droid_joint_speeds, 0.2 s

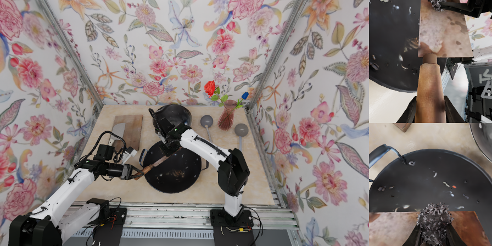R joints 48 106 94 -59 -1 4, 283 12 152, 21 26 -94, 70 -72 -4, 30. L joints -8 56 34 -47 59 0, 158 137 146, 7 -87 -48, -37 -47 80, 33. Camera -124 -72 875, 64 0 -77, 1 -100 1

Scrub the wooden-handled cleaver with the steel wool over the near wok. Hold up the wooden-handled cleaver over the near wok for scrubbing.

[0.38, 0.09, 0.16, -0.06, 0.08, 0.30, 1.00, -0.23, 0.18, 0.04, 0.41, -0.08, -0.33, 1.00]
